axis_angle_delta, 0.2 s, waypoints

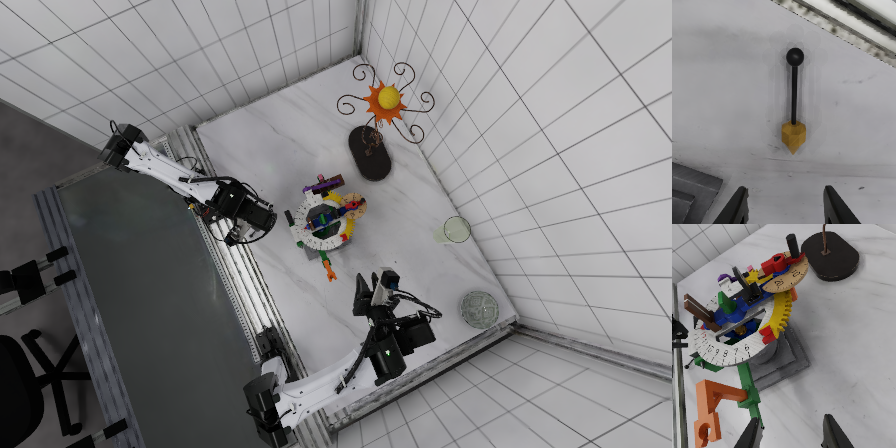R 361 -194 234, 19 81 -56, 85 -42 -32, 38. L 154 126 72, 7 1 -100, -43 90 -2, 46. Camera 297 -149 976, 8 16 -98, 89 -45 0

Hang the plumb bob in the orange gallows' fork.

right position: 0.0 0.0 0.0; rotation: -0.09 0.42 0.90 0.1; gripper: 3.8
left position: -0.8 0.2 -0.6; rotation: -0.16 0.99 0.00 3.5; gripper: 4.6
